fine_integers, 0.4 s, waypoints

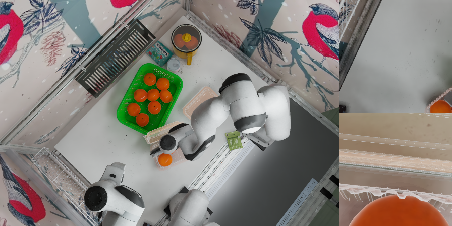R 269 122 47, -1 0 -100, -35 -94 0, 78. L 299 396 452, 0 -1 -100, 42 -91 1, 0. Camera 211 190 1523, 12 -14 -98, -74 -67 1
26865,12200,4697,30905,-5558,-79,7800,29898,39577,45247,30626,6722,59,0

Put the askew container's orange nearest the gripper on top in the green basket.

26682,11914,5002,30880,-5524,-45,7800,29870,39534,45253,30669,6659,83,0
